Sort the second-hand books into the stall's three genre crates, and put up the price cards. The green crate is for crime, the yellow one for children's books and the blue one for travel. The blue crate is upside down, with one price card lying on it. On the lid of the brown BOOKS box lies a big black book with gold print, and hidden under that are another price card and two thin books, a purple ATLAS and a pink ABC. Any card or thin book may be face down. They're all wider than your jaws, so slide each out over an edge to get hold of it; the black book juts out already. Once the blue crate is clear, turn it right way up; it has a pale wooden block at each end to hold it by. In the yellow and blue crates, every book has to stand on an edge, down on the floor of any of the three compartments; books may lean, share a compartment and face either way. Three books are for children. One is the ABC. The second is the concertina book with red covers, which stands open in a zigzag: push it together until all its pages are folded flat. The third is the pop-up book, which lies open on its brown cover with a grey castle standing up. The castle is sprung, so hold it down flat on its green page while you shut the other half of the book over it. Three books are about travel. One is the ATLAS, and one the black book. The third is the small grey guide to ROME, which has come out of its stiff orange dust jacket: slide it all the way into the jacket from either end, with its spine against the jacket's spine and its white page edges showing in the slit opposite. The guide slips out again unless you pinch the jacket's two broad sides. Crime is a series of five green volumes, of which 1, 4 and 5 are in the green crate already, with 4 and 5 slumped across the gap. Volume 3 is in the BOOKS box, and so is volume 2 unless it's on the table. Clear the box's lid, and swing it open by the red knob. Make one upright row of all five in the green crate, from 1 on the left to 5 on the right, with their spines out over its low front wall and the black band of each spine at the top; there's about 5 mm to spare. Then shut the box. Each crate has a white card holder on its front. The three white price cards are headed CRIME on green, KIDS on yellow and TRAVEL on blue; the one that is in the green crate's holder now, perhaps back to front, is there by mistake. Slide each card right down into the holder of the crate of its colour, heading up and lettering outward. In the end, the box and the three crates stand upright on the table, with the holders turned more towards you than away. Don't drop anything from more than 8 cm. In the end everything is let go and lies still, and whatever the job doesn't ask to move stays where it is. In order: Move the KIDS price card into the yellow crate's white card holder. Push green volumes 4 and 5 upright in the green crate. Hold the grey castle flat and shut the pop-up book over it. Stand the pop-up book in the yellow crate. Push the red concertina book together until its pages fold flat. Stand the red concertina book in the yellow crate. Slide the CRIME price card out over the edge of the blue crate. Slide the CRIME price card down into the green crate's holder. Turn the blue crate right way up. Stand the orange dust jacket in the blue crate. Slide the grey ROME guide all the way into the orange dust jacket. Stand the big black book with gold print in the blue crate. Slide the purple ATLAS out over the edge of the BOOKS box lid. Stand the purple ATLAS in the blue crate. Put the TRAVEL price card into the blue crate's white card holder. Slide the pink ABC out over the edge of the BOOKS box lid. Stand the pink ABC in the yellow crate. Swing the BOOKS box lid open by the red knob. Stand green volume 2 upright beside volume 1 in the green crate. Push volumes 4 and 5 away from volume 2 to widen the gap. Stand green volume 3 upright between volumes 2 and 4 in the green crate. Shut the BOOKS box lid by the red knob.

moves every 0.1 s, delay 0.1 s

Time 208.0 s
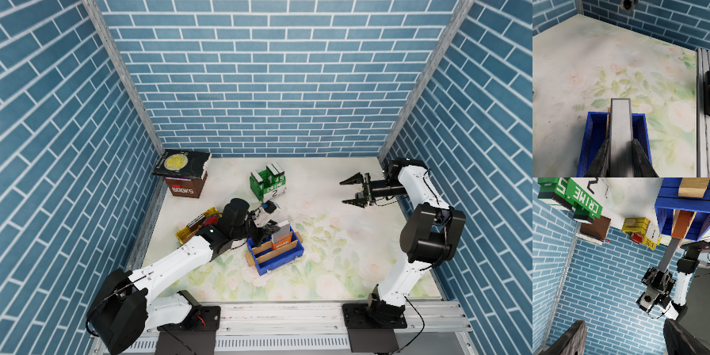C550 R567661368407535511502533406064 L511676342582547532543487410020

L501472507501501485490
L502471506501502484490
L503471505501502483490
L504469504501503483490
L504468503501504483490
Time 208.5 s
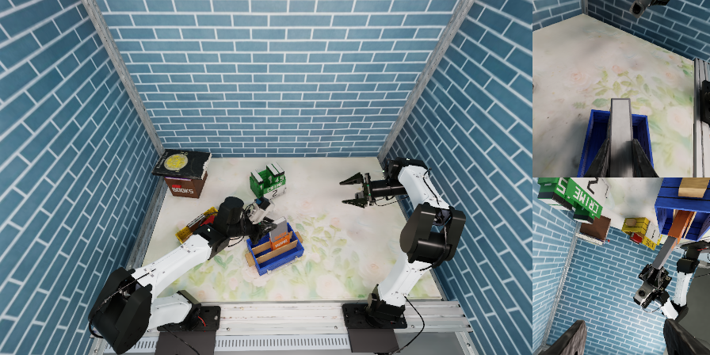C550 R567661368407535511502533406064 L509676345584543533545478413020

L505468502501504482490
L506467501501504483490
L506467501502504483490
L506467500503505485490
L506466500505505487490
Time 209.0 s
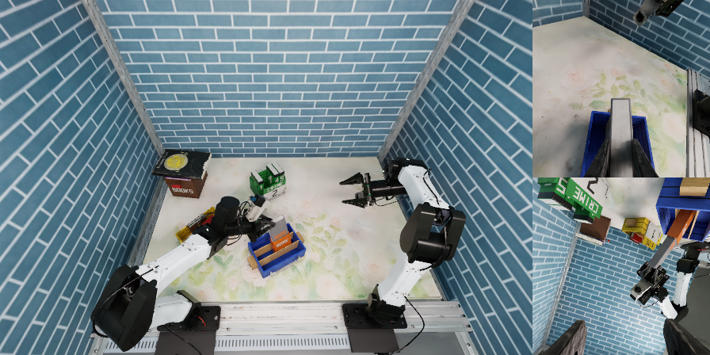C550 R567661368407535511502533406064 L508677347587539531544469416020

L507467499506504488490
L507467499506504489490
L507467498506504489490
L507467499506504489490
L507468499507504490490
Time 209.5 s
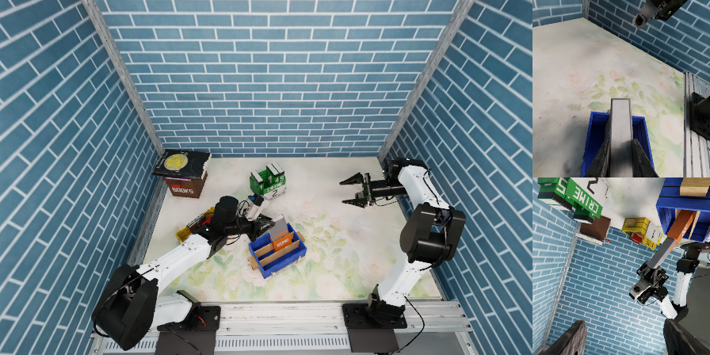C550 R567661368407535511502533406064 L508676347588537530543467416020

L506470500508503491490
L504473502509502493490
L503476503509501495490
L501480504508500496490
L500486505507499498490
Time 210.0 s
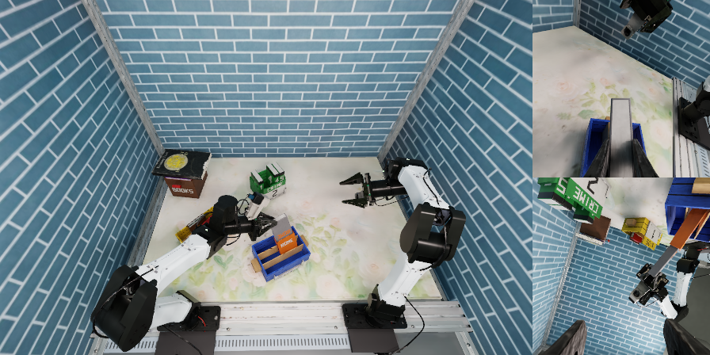C550 R567661368407535511502533406064 L510671345592530527537465414020

L499495506504498500490
L498503506501497502490
L497508505499497503490
L497509505499497503490
L498508504499498503490
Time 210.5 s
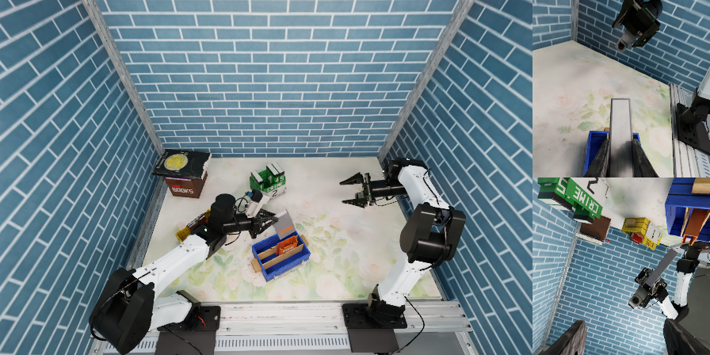C550 R567661368407535511502533406064 L510667346593524528535468412020

L499508503499498503490
L499507501499499503490
L500506501
L500504500
L501502500
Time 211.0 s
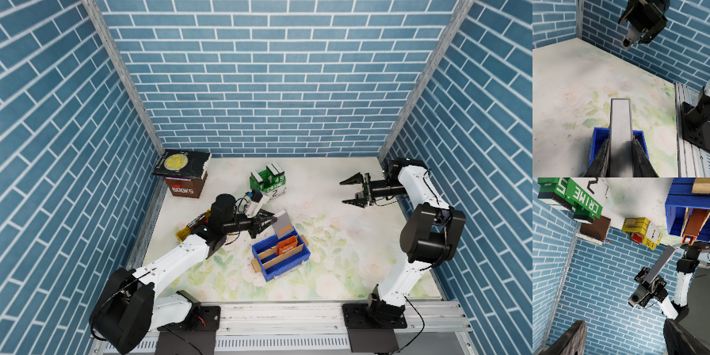C550 R567661368407535511502533406064 L509668347592527530537469413020

hold
hold
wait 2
L503501494500499500490
L506502490
L507504486500497500490
